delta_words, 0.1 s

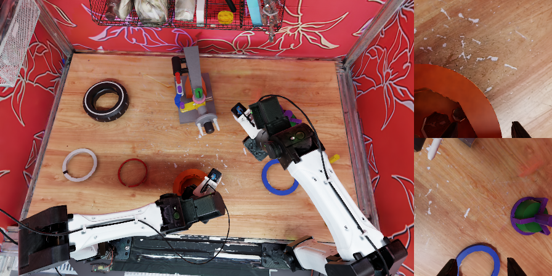R 141 689 282, -6 90 43, 73 -25 63, 46. L -8 824 138, 29 86 42, 82 0 -57, 46. Camera 890, -1 93 38, 100 1 0

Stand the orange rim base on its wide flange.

R right 0 close 1 L left 1 down 1 near 1 tipaway 0 close 1
